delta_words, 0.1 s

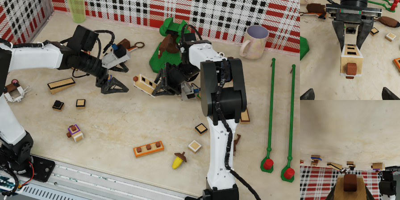R 22 860 760, -69 72 3, -1 4 -100, 31. L -79 811 762, 84 55 1, 4 -4 -100, 91. Camera 952, 0 77 64, 100 0 0

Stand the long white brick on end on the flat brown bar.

R left 2 down 1 near 4 tipnear 2 tipleft 1 close 31 L right 8 up 15 near 3 tipaway 2 cw 3 tipright 3 open 1
